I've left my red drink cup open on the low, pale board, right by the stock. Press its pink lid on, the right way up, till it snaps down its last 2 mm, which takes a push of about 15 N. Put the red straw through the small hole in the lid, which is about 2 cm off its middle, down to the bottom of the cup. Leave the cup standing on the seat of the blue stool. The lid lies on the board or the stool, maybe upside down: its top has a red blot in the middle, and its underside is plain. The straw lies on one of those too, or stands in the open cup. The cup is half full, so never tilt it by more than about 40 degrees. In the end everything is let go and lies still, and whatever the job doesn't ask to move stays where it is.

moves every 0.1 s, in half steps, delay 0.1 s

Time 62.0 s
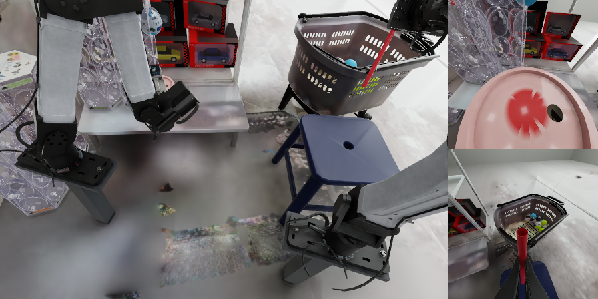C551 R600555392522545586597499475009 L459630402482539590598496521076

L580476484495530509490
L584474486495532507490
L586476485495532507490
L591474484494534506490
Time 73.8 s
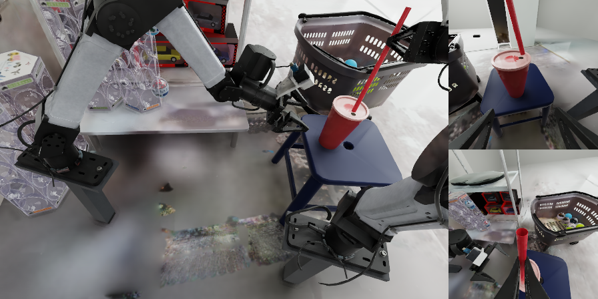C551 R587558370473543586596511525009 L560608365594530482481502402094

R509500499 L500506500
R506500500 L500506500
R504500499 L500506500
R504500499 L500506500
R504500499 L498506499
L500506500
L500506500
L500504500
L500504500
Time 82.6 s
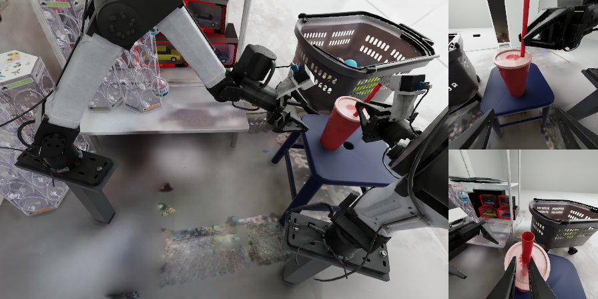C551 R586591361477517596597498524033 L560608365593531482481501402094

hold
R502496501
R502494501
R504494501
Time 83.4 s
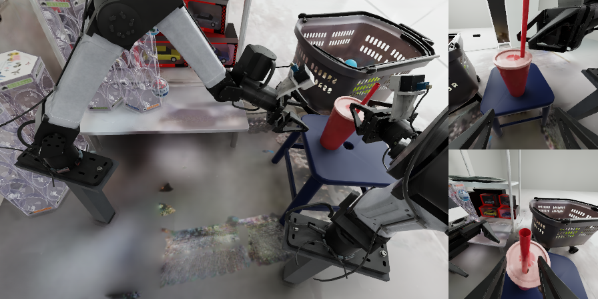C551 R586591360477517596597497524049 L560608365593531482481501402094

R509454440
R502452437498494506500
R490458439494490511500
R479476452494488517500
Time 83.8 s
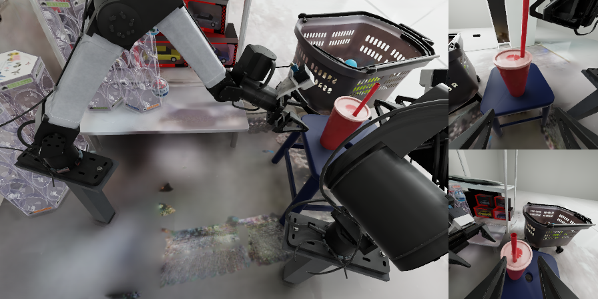C551 R592580352482516597597489520049 L560608365593531482481501402094

R473484463496490518500
R468504476496490518500
R473510486496492516500
R479506492500494513500
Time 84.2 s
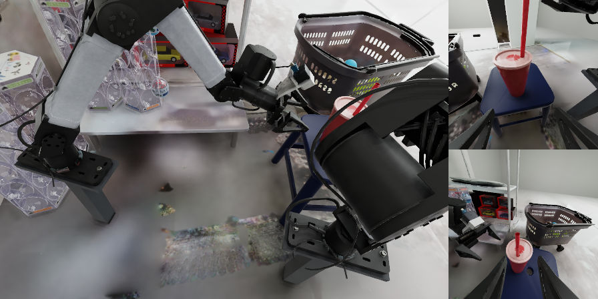C551 R591576347479518596597492523049 L560608365593531482481501402094

R487502495501496509500
R491500497502498507500
R494500498502498507500
R496498499502498505500
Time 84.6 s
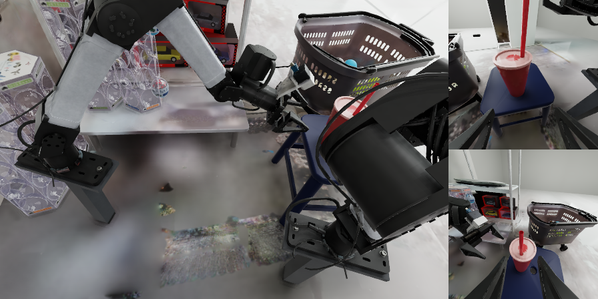C551 R590577346477518596597495524049 L560608365593531482481501402094

hold
hold
hold
hold
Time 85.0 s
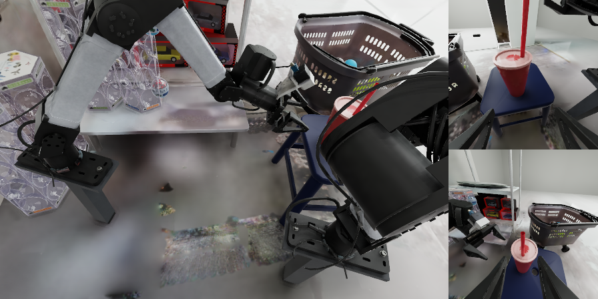C551 R589577346476517596597496525049 L560608365593531482481501402094

hold
hold
hold
hold
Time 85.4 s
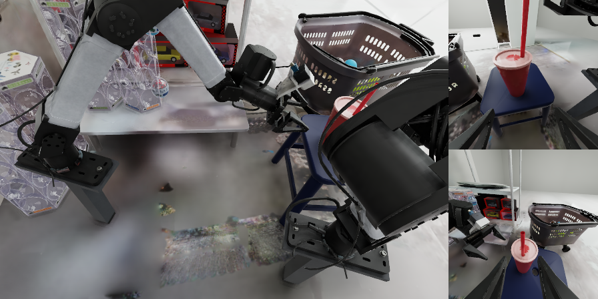C551 R589577346476517596597497525049 L560608365593531482481501402094

hold
hold
hold
hold
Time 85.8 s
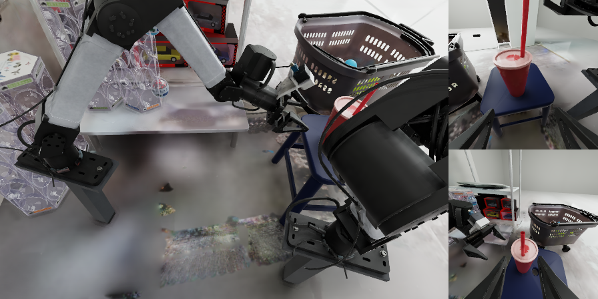C551 R589577346476517596597497525049 L560608365593531482481501402094

hold
hold
hold
hold
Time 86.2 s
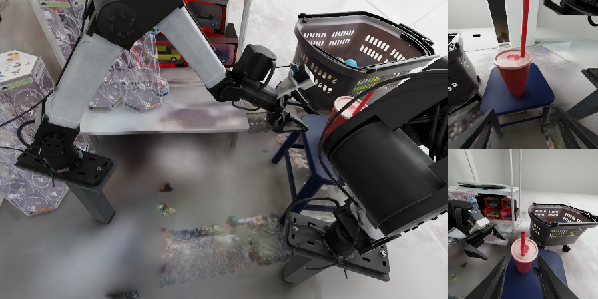C551 R589577346476517596597497525049 L560608365593531482481501402094

hold
hold
hold
hold
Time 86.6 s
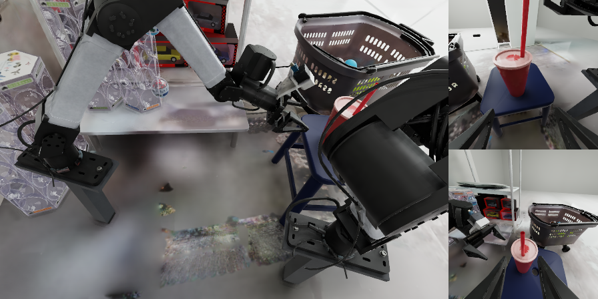C551 R589577346476517596597497525049 L560608365593531482481501402094

done
